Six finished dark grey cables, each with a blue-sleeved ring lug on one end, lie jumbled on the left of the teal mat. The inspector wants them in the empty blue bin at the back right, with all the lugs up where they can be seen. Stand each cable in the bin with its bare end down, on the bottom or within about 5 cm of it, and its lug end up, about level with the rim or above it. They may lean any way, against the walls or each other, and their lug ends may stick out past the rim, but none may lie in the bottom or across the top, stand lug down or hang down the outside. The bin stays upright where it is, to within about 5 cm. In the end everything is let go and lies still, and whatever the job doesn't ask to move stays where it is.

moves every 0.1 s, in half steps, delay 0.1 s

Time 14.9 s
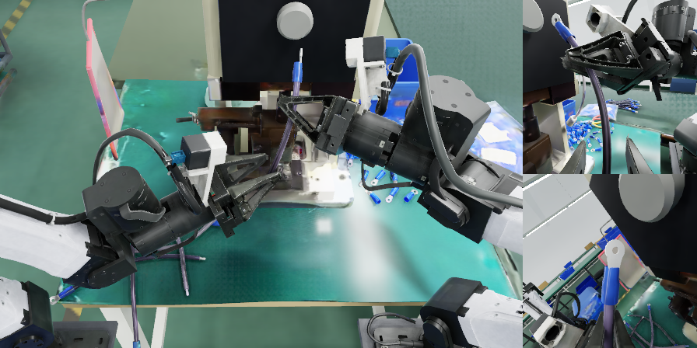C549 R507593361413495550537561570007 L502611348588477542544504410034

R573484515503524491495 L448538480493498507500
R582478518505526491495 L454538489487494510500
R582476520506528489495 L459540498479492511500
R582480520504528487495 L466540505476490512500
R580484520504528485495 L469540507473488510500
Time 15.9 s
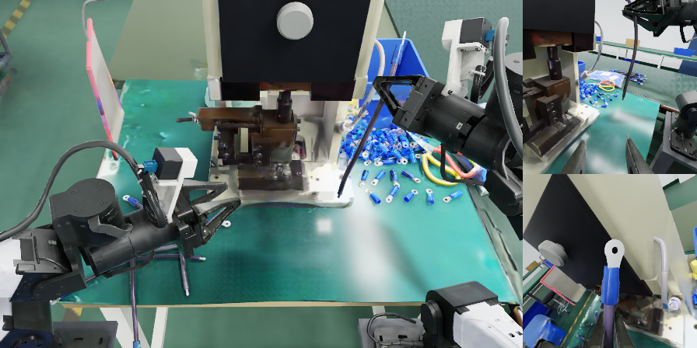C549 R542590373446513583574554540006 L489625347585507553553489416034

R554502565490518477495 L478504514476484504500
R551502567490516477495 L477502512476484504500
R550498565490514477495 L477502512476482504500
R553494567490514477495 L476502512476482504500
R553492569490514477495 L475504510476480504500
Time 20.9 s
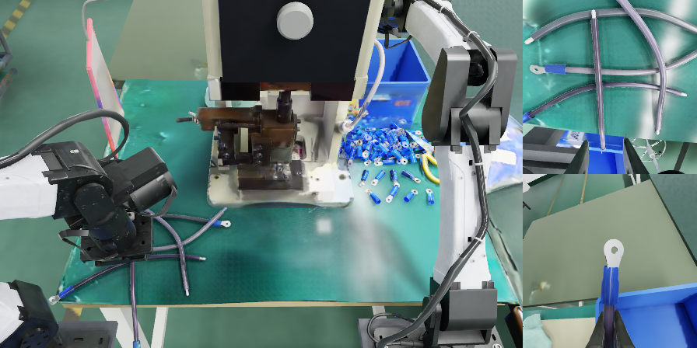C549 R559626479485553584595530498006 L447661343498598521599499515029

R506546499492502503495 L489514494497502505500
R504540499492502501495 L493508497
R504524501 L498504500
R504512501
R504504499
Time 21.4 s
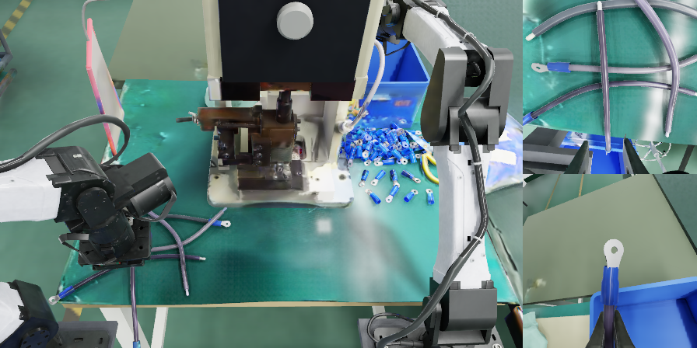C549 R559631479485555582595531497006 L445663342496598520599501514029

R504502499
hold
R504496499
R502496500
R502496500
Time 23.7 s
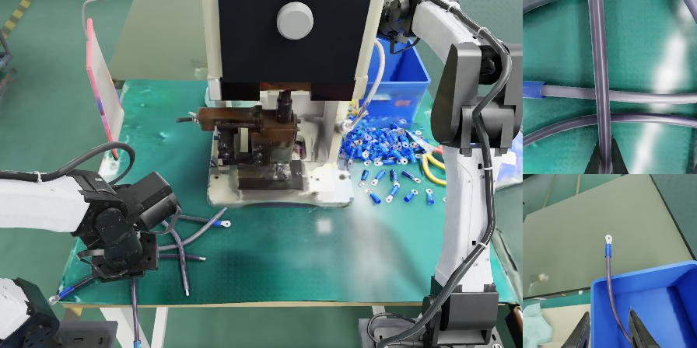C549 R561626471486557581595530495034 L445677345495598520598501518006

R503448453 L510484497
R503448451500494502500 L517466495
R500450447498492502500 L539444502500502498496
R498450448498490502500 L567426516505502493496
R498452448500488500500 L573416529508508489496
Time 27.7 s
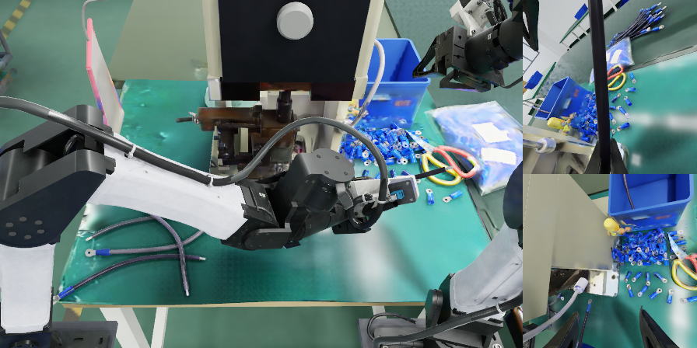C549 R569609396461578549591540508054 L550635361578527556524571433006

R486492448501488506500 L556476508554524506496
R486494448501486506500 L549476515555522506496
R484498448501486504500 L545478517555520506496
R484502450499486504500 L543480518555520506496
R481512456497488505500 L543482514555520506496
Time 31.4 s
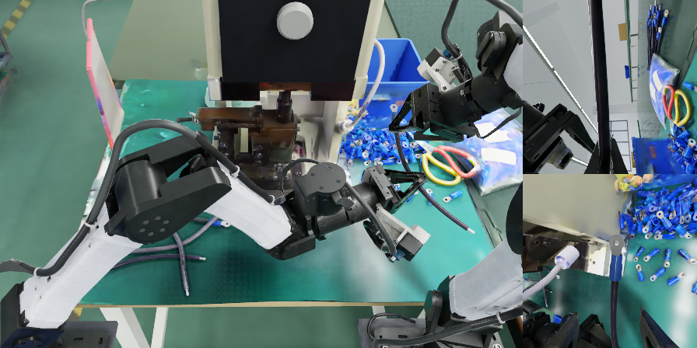C549 R560632388453581535588545515054 L568638369593489535504598520006

R489534508495504497500
R497524507497506496500
R501518504497504496500
R504512501497504496460
R506506501497504494460
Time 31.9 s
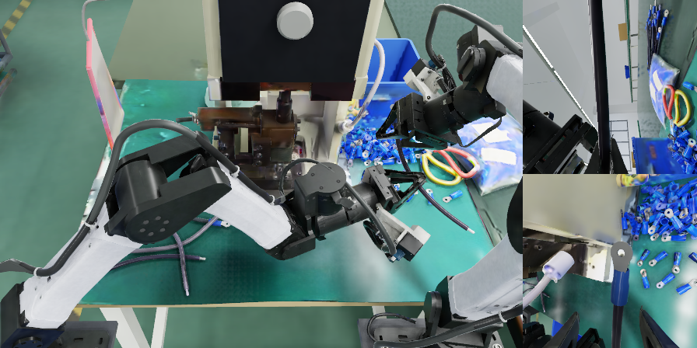C549 R557636389452581534588546513034 L568638369593489535504598520006

R508504501499502494468
R504502499500502498486
R500500498500500500493
R500500498500500500494
R500498498500500500494
R500498498
hold
L500500500498500500530
L500502500498500500530
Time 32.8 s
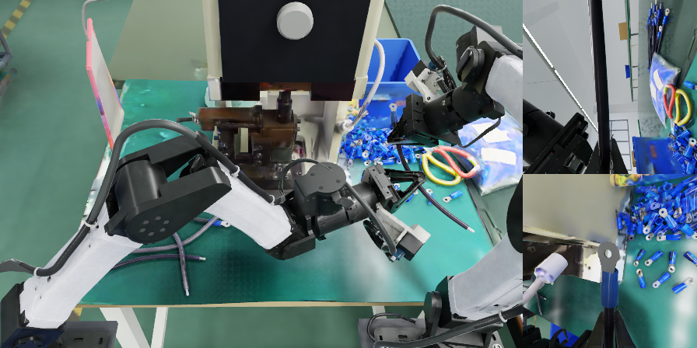C549 R558637390455582535589544512007 L568638369593489535505598520015

L500502500498500500519
hold
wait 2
L483504495
L466506489
R502490516504500499494 L447512482
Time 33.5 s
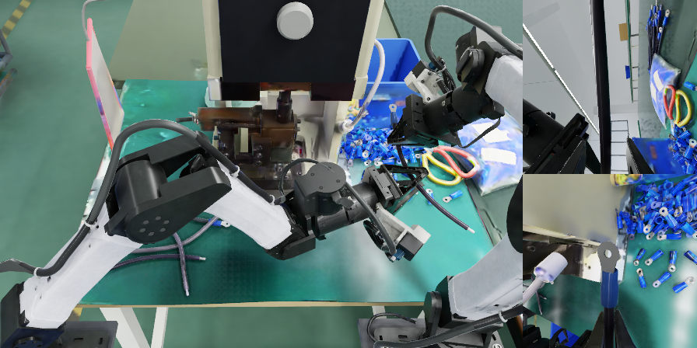C549 R558637390455582535589544512007 L567639368593489535504598519034

R505484530508502499494 L432502476
R508472555516504498494 L424488479497496505500
R512460579522508497494 L423486485494496511500
R514452593525510494494 L420478494490492516500
R516450593523510494494 L419474500487490520500
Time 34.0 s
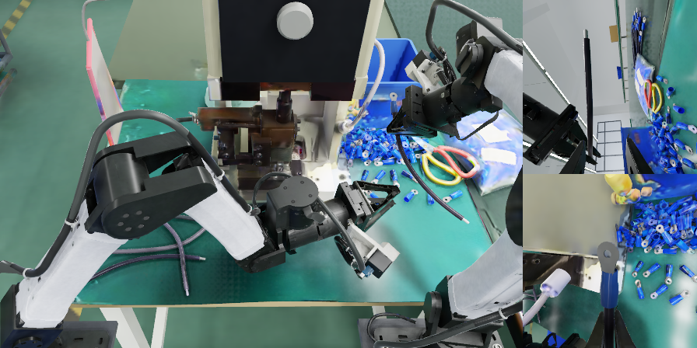C549 R559633398456579542589543514007 L554645364594500535495599515034

R520452592523512494494 L416478505485488522500
R522452594523512494494 L416480507486486524500
R522454592523512492494 L414486509486484524500
R520452594523512492494 L415488511488484524500
R520452594523514492494 L415490511488484524500
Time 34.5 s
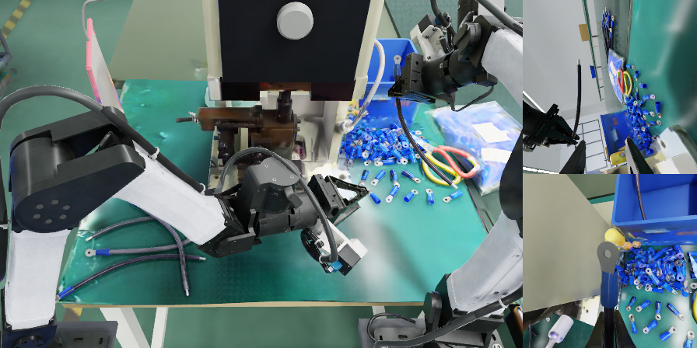C549 R561625416460572557591538516007 L538645363588528538469595500034

R522452594523514494494 L412492509488484524500
R524452591525514494494 L414492507487484522500
R524452591525514494494 L414494507489482522500
R522452592523514494494 L414496507489482522500
R522452594523514494494 L414500505489484524500
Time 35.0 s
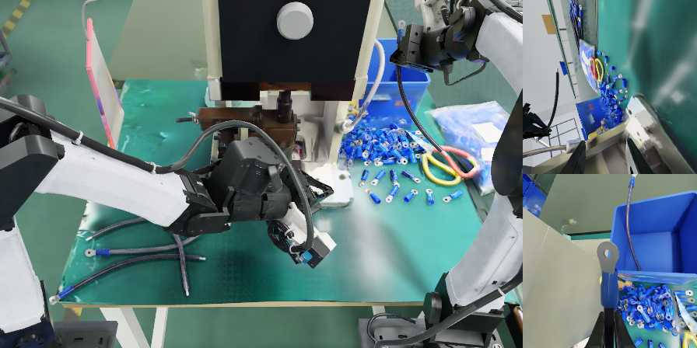C549 R563618431464563569593534517007 L524646363578548540452587488034

R524452593525516494494 L414500505489484524500
R524452593525516494494 L416500505489484522500
R524452591526516496494 L420498504491484522494
R524452593526516496494 L422494504491484522494
R526452591526516496494 L424490506493486519500
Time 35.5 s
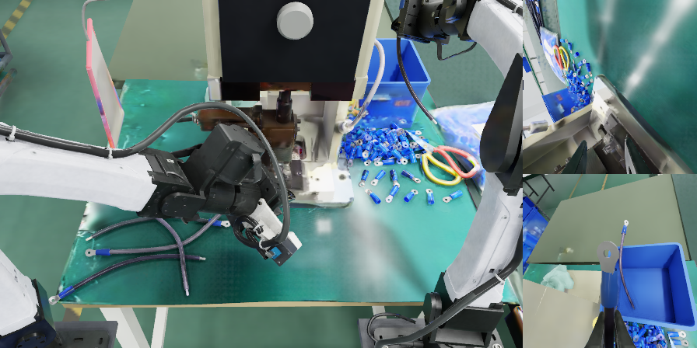C549 R566610448470551580594529517007 L507650362561569538435572474029

R526452591528518496494 L429480509495486517500
R526452591528518496494 L433474510496486515500
R526454591528518498494 L434474508496486517500
R528458593530520497494 L434478508496486517500
R528462593530520497494 L432480508496486517500
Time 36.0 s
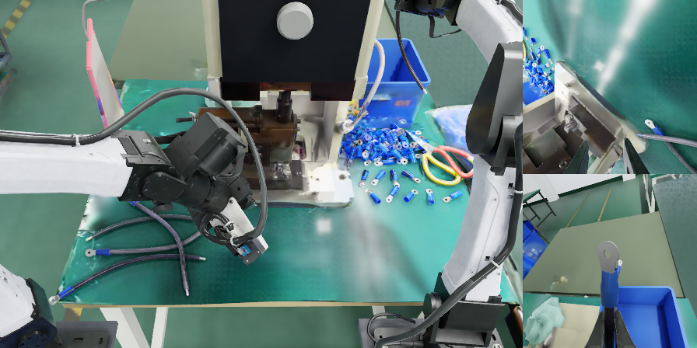C549 R568602465475535590595525516007 L491652360544583534426555462029

R530474592528522500494 L432480508495486517500
R532484592529522502494 L432482506495486519500
R534514580523524505494 L434484506497486519500
R537540567517526507494 L432486506497488519500
R536564547507526509494 L432490508495486519500
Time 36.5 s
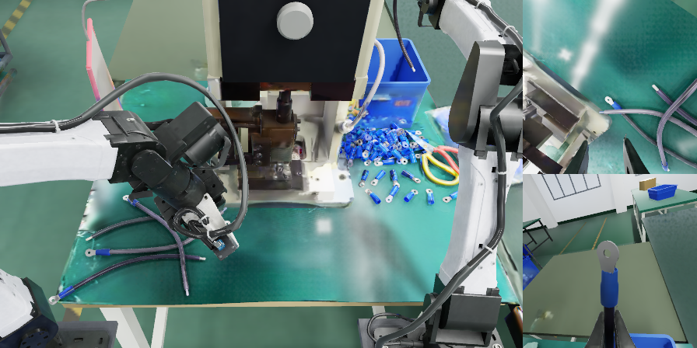C549 R572601482485516598597524511007 L475653359523593527421534449029

R534582535502526512494 L433492510495488519500
R534600523496526513494 L435500510495488519500
R533616517492524511494 L433508512495488521500
R528592512489520510494 L455506511498494514500
R526584508491518507494 L466514515500496512500
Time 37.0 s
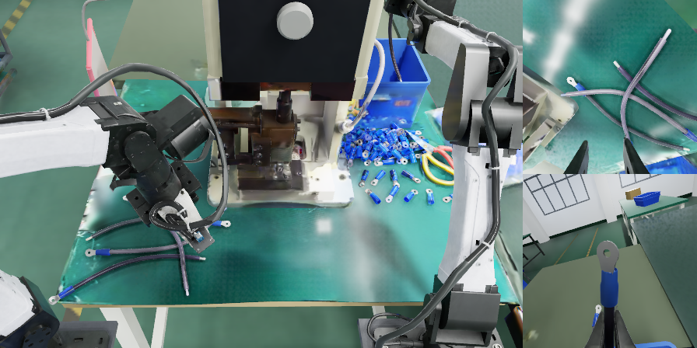C549 R575615484493516598596529502007 L464654360510597522423522440029

R523570507495516507494 L468524515498496510500
R521572505495516507494 L466530513496496513500
R519564505493514505494 L471524507498498510500
R517562505494512503494 L476528502497500509500
R515552506496510503494 L478530503499500506500
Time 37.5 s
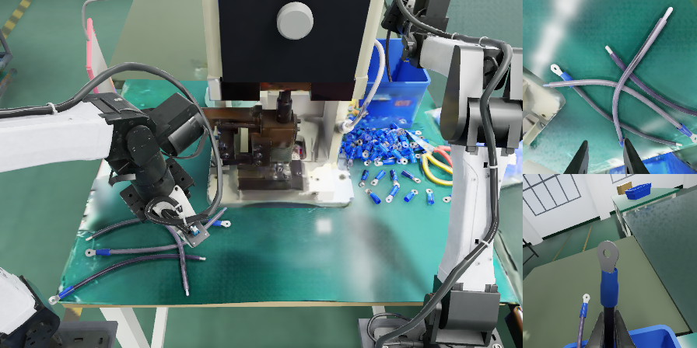C549 R577622484497517598595532497007 L461656362506598521426519436029

R515552504496510503494 L478534503497500509500
R515554504494510501494 L478534499497502509500
R515552506494510501494 L480532499497502509500
R513548506496510501494 L480530499499502506500
R513548504498508500494 L480532499499502506500
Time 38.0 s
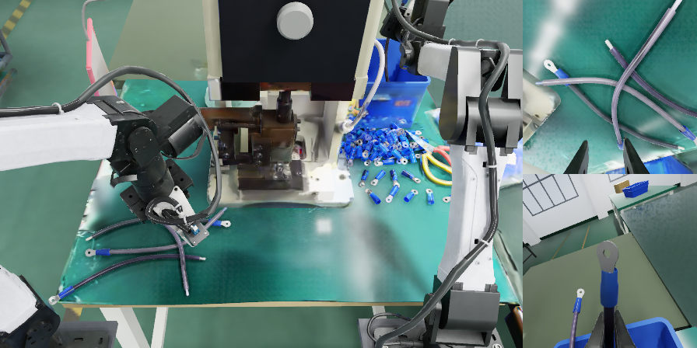C549 R577627484498518598595532496007 L460659364506598521427518434029

R513548504496508501494 L479532497497502507500
R513544504496508501494 L481526495497502507500
R513536504496508501494 L483522493497502507500
R513530506496508501494 L484518490497504507500
R513528506496508501494 L485518492499504506500
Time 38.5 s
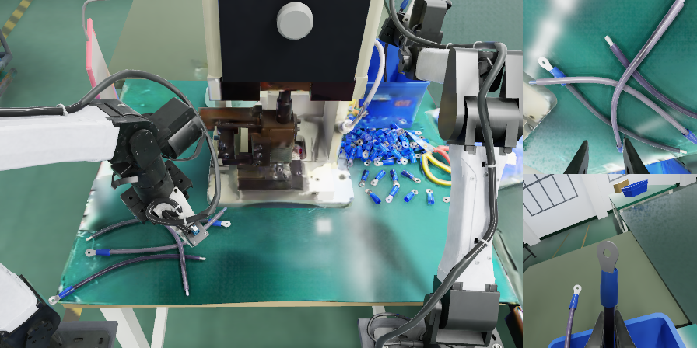C549 R577629483498518598594532495007 L459661365505598520427518433029

R513528506498508500494 L485518492499504506500
R513528506498508500494 L485518492499504506500
R511524504498506500494 L487514494499504504500
R509512503 L491506497
R504500501 L496502501
R502496500
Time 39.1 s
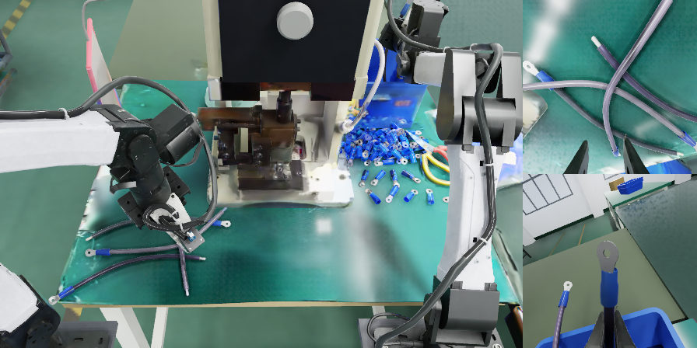C549 R579633484502520598594532492007 L457663364503598519426515435029

hold
hold
hold
hold
R500500500500500500528 L501526506505498503500
R500500500500500500528 L502554514507498507500
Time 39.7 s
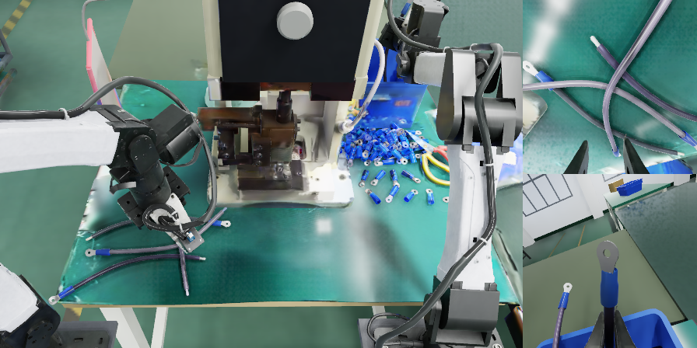C549 R579633484502519598594532492015 L458664365504598521426517435029

R500500500500500500519 L498568510503498510500
L493568505499498508500
R500494488 L496552503
R500488476 L498540502
R498474458 L498530500
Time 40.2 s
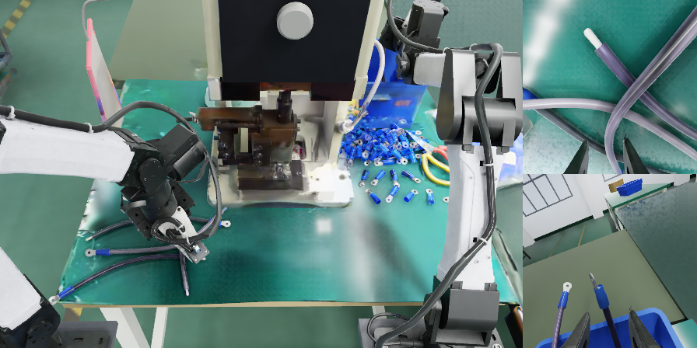C549 R579636483502522598594532491034 L458675367502597523426517435029

R498440448 L498524498
R499402443512500500500 L498516498497500505471
R499390441514500500500 L496512499497500505471
R499404439508498501500 L498508498496500503492
R501424437502496502500 L497508496496498503493
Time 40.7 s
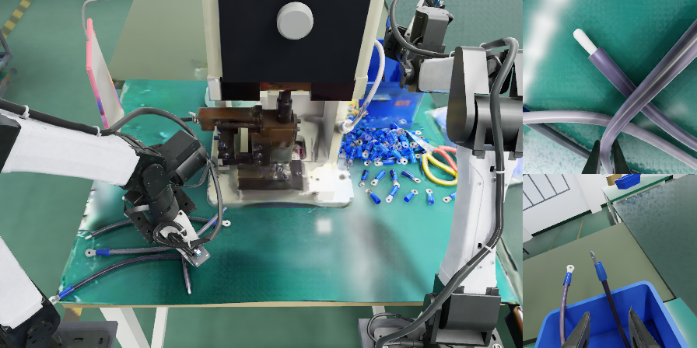C549 R578631472502523597594532491034 L458677368501597523425517436008

R500436435498492502500 L497508496496498503493
R496438434497490505500 L497508496496498503493
R500438433497490505500 L497486494
R502438431499490504500 L497464492
R502440431499490504500 L511440490499500496493
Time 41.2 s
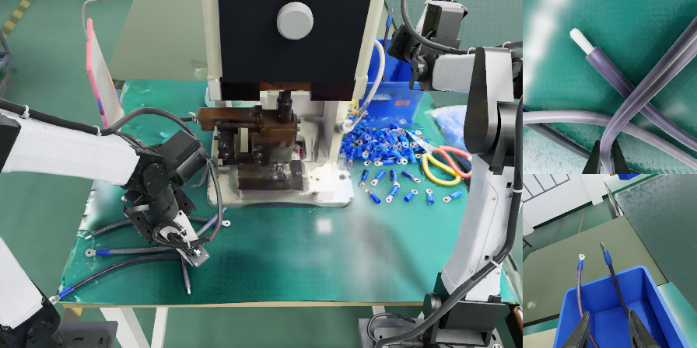C549 R577627460497531595594534492034 L456677366498598520425512435008

R500444431497490505500 L532416497506502487493
R498446432497488505500 L560404497510504474493
R498448432497488505500 L581408488511506466493
R497450430497488505500 L589420472504508463493
R497452430497488505500 L590426464500510462493
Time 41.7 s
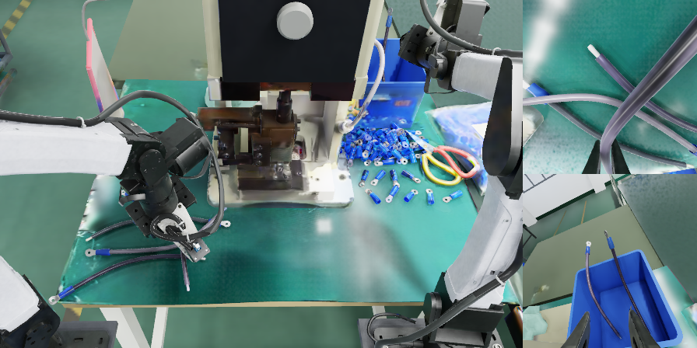C549 R577622447492538592593536493034 L462667362505598521424517437008

R495452430499488504500 L593430461498510458493
R495454430499488504500 L597430459495510456493
R495458430499488504500 L599432457493510457493
R495460430499486504500 L601430458493512455493
R493462430499486504500 L605430460493512453493
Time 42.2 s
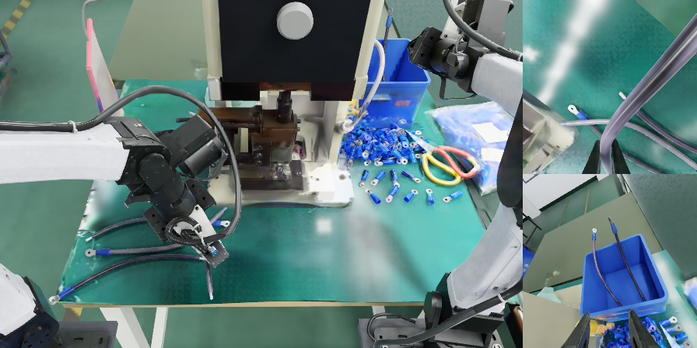C549 R576618434486543589591541495034 L476661355523596516424528442008

R491462429498486502500 L605428458492514451493
R491462429498486502520 L607428459492516451493
R491462429498486502520 L605430460492518451493
R491464429500486502510 L608428465494520450493
R491468429500486502500 L606432468495522452493
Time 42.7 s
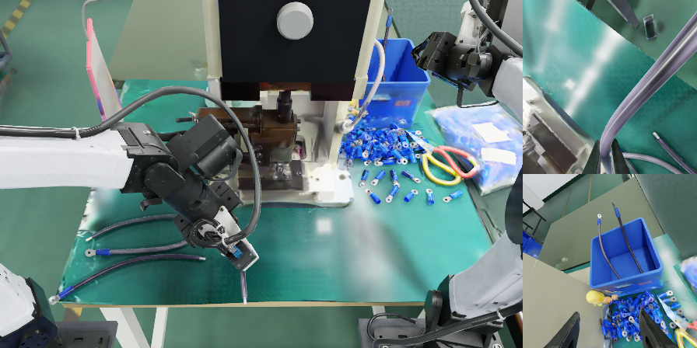C549 R576615421479548585590544497054 L493654350548587511428546448008

R491470429500488502500 L604436468495526456493
R489470429500488502500 L602440468496528458493
R487470429500488502500 L602438466500530458493
R487472429501486504500 L602432466504530457493
R487474431503486504500 L598430467509532456493
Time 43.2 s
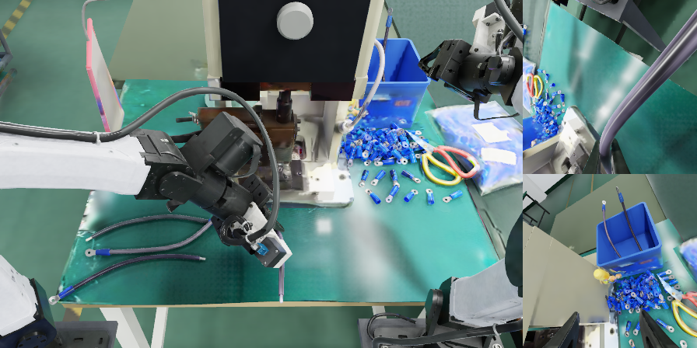C549 R575612407474552582588547498054 L511649348569573505436563457008

R487476431503488504500 L596428469513534455493
R483476430503488504500 L592432478520532457493
R483476430501488504500 L587436487522532456493
R483476430503488504500 L582442494526530458493
R484476432503488504500 L577444498528530459493
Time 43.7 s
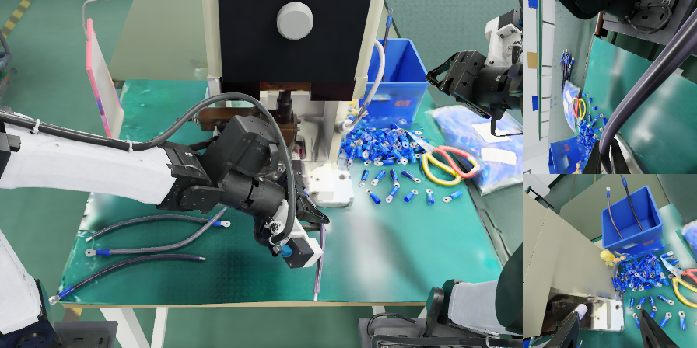C549 R573610394469554578586551498054 L528642349586551502451584476008

R481476430505488503500 L571448503530528459493
R480478432505488503500 L570448506532526459493
R478478433505488503500 L564450508534524458493
R476482433505490503500 L561454513534522460493
R474482435505490505500 L555456518534520460493
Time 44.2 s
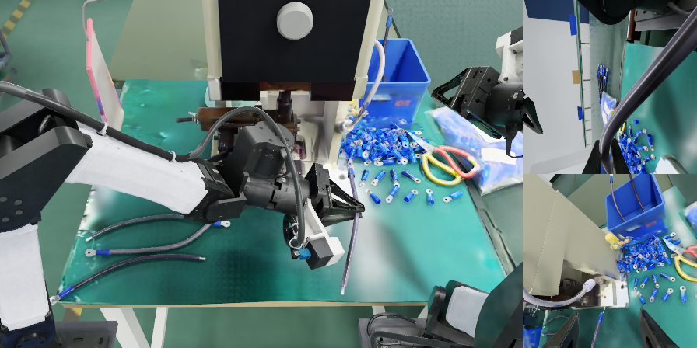C549 R571608380466556576583555498054 L542638352596527498473596500008

R472484434505492505500 L553458518536518460493
R468496438501492508500 L549458517536518460493
R467504444500492510500 L549460515537518462493
R469518468496492511500 L543462514535516464493
R474524490495492509500 L536464511531514467493
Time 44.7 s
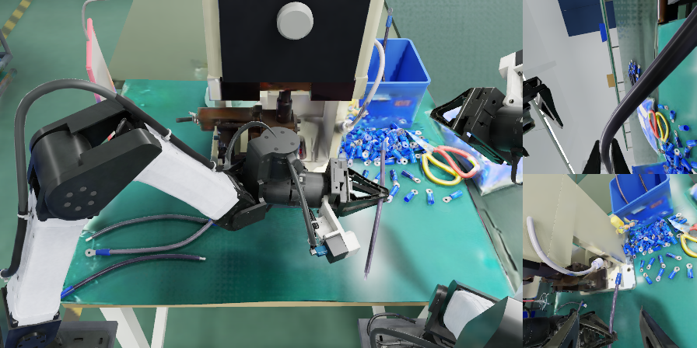C549 R567609369462556574580559497054 L551636358600503494499597523008

R478528501493494509500 L529466506528512471493
R484516500497496509500 L520468501519510481493
R489512506497498507500 L516468500516508483493
R491510509 L514462500517506481493
R492512511497498505500 L514464502517506479493
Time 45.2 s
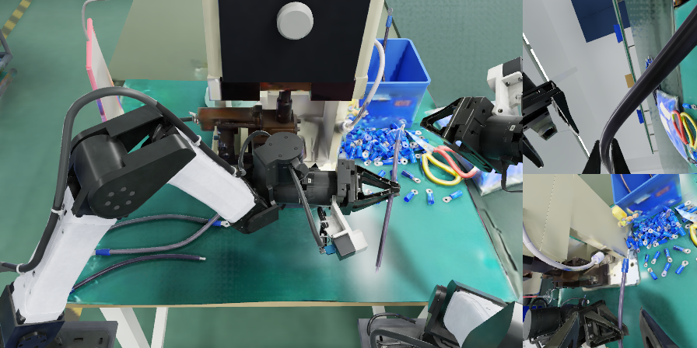C549 R565613371458556572579562497054 L555635360599492490511594533008

R493512509495500505500 L514470502515506481493
R493512509 L515474504514506484493
R493510509 L512472502514506484493
R495510507 L512468502514506484493
R496506503 L508470499510504488493
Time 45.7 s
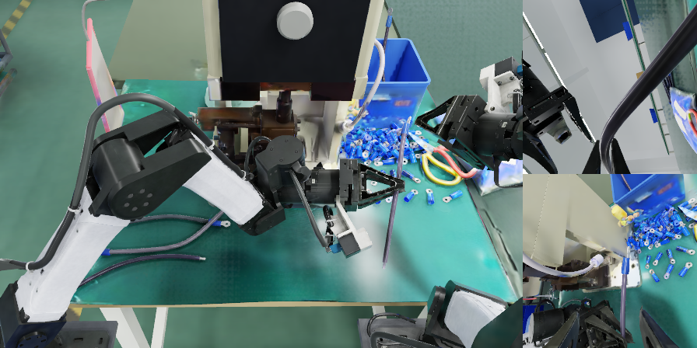C549 R564615373458557571578563496054 L557635361598485488519590539008

R496504499 L506470497509504491493
R495500497 L506470497507504493493
R493500497 L506470497507504493493
R493500497 L506470497507504491493
R493500497 L504476497505502493493
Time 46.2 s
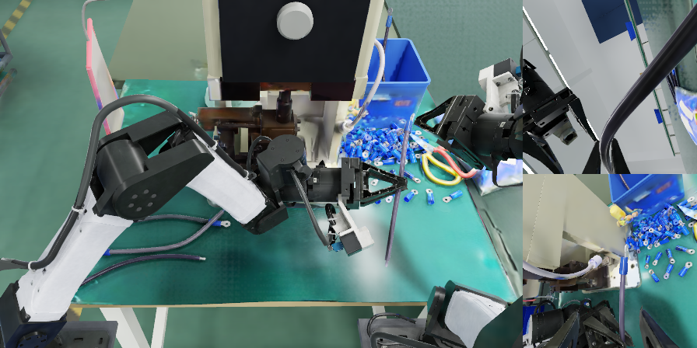C549 R564616374458557570577563495054 L558633361598483486521589541008

R495498497 L502486498
R497496496 L500494498
L500494498
L500496500
L500496500
L500496500
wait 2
R494524515496502503500
R489548532495504507500
R492546526493506505500
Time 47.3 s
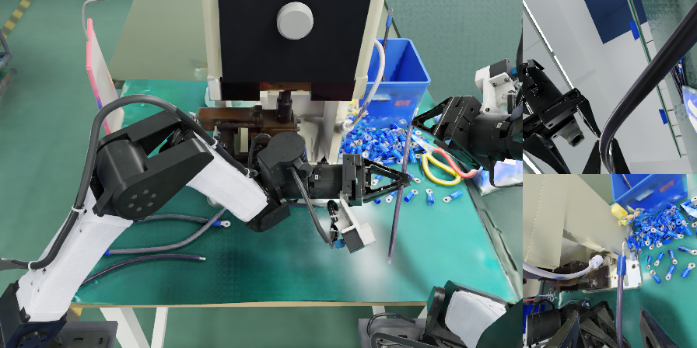C549 R562618376456555571577564498054 L558631361597482486523588542008

R491542524490508503500
R491534532496508501500
R491534532496506501500
R494536527492508501500
R499526520494508499500
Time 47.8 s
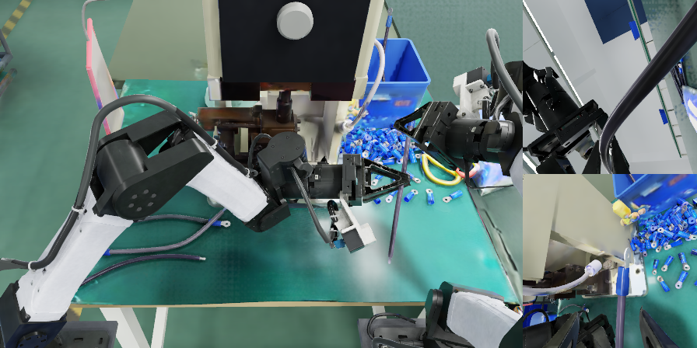C549 R559625381455556570575566497054 L558631361597482486523588542008

R500520516494508499500
R503512510496506499460
R505510507498506498460
R507508507500504498468
R503504506500502498485
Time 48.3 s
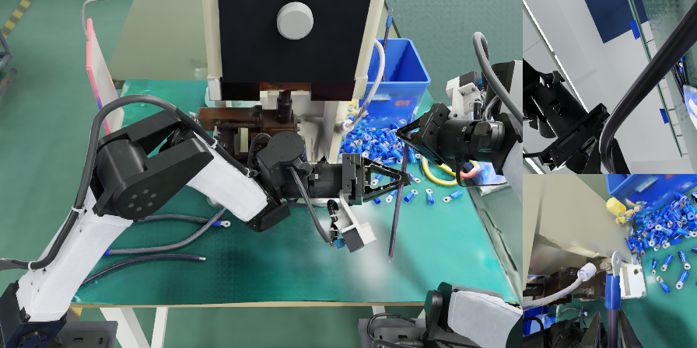C549 R559627383457558569575565493008 L558631361597481486523588542008

R501502504500500500494 L501502496
R501502504500500500494 L501502496
R501502504500500500494
hold
hold
L500500500500500502527
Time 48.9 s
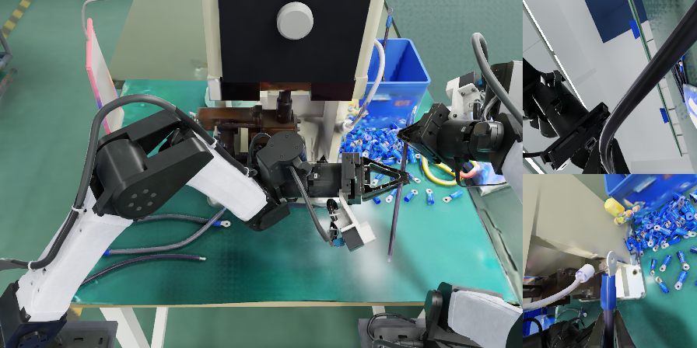C549 R559628383457558569575565493007 L558631362597481486523588542011

L500500498500500502527
L500500498500500500519
hold
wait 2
L478502501
L456508505
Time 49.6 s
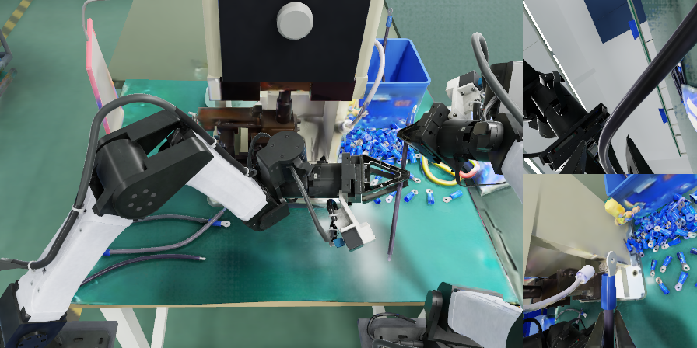C549 R559627384457558569575565493007 L558631362597481486523588542034

R502492512502502498494 L430516509494500503500
R504482524503504495494 L416512517491496505500
R507468545507504493494 L416500523477490510500
R511446561513506492494 L424494522468486513500
R515428575519508491494 L434492518458482517500
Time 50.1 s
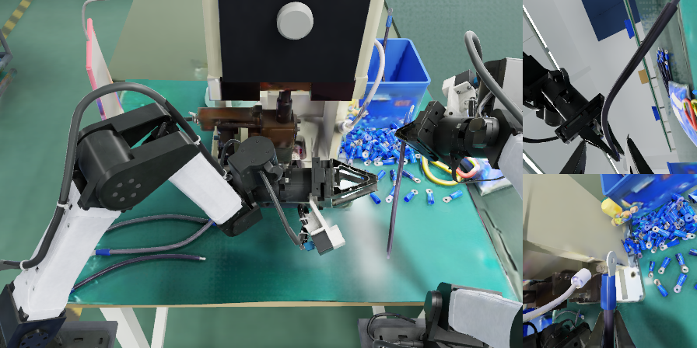C549 R559628388459559569577563492007 L544635363598485490517592536034

R516424577521508491494 L439498523454478517500
R516428577519510489494 L440500529452474515500
R513428575519510489494 L440504533452472515500
R516428577519510489494 L440506533450470516500
R516426577519510491494 L440504531451468513500
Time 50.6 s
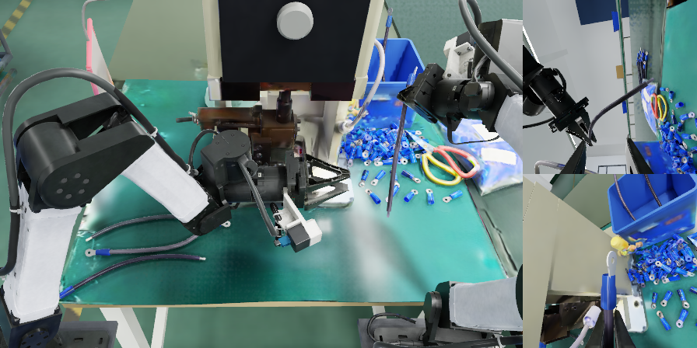C549 R561618403465555576580559495007 L533636365600499504501600509034

R516428578519512491494 L440504529451466513500
R516428577519512491494 L439508527451466513500
R518428578519512491494 L437510528453466511500
R518428578521512491494 L435512528453466511500
R518428578521510491494 L435516526453464511500
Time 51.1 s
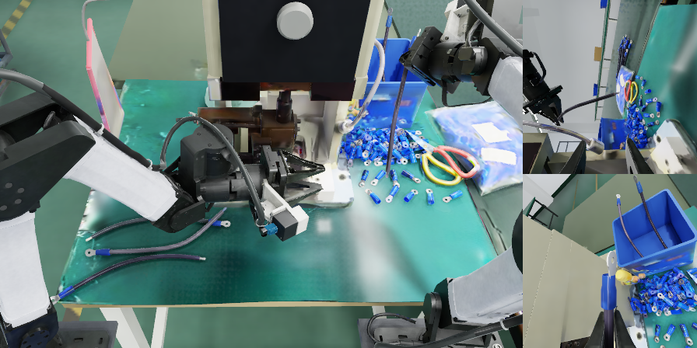C549 R563608419472549583583555496007 L522637367597516521489597477034

R518430576519510491494 L435514524453464509500
R518430578521510491494 L435514522453464509500
R516430578521510489494 L432516520453462509500
R516434578521510489494 L432518518455462507500
R518434578521510489494 L432518516455462507500
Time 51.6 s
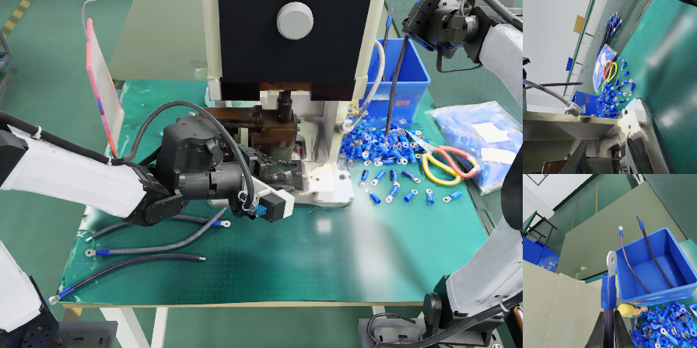C549 R566601433478543588585552496007 L512639368590530531488586451034

R518438580521510489495 L430522517455460507494
R518440580520510487494 L429522515455460507494
R517444582520510485494 L431522513457460507500
R517448582520510485494 L431524513457460507500
R515452583520510485494 L433522510458460506500
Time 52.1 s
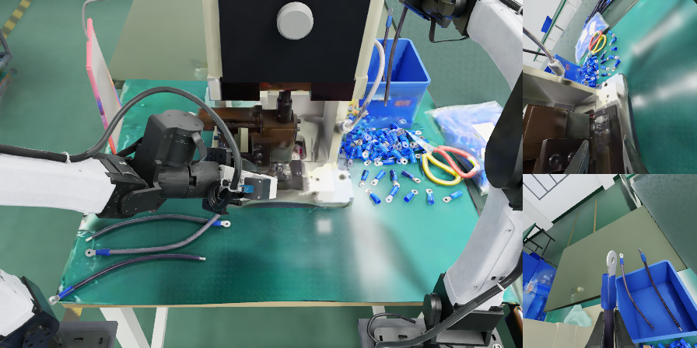C549 R568595450485535592588548496007 L499642369579548538495567426029

R515458583520510485494 L433518510460458504500
R513464583518510485495 L435510510462458504500
R513470583516510485495 L437508510462458504500
R510484581514510486495 L439502511464458503500
R508496580512512486494 L443494513468458501500
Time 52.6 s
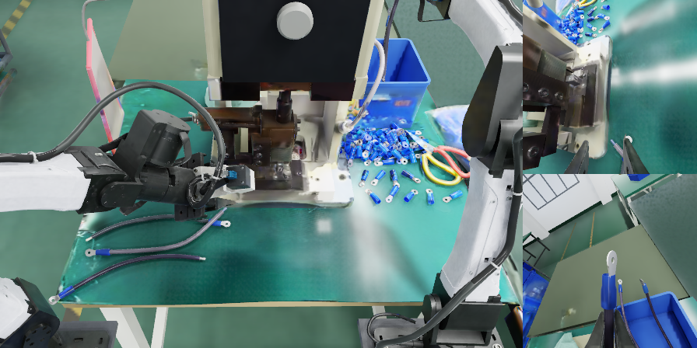C549 R569593467492529595590542495007 L485649367564567538509543410029

R507516570508512485495 L445490512468456501500
R507530560504512485494 L445494510468456503500
R507540547498510486495 L447496510468456503500
R509542543496510486495 L447496508470456503500
R508544537494510487495 L446498504470456505500
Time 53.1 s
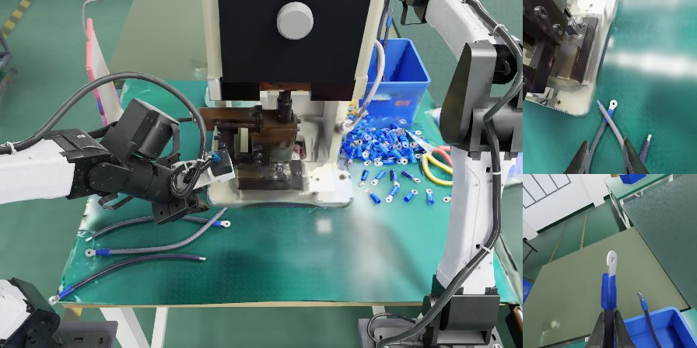C549 R569605478499532595592536489007 L474651365549580534529521407029

R507552531492510485495 L448500502470456505500
R506556527490510485495 L450502502472456504500
R506558525490508487495 L452506501471456507500
R508552523492508487495 L457518498473460508500
R507544517492506489495 L467526499475466510500
